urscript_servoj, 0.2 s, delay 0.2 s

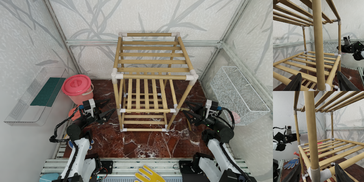R joints -13 51 19 78 -69 49, 218 -196 345, 46 84 27, 88 -46 -8, 59. L joints 10 51 23 72 67 -41, 219 187 364, 43 -85 29, -89 -46 -1, 60. Camera -120 64 893, 63 -1 -78, 0 -100 1
servoj([-0.2338, 0.8928, 0.3250, 1.3685, -1.1989, 0.8526]) # right
rq_move(97) # right
servoj([0.1675, 0.8825, 0.3992, 1.2524, 1.1616, -0.7216]) # left
rq_move(94) # left

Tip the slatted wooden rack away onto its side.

servoj([-0.2341, 0.8682, 0.3527, 1.3669, -1.1819, 0.8515]) # right
servoj([0.1628, 0.8656, 0.3843, 1.2157, 1.1456, -0.7207]) # left
rq_move(95) # left
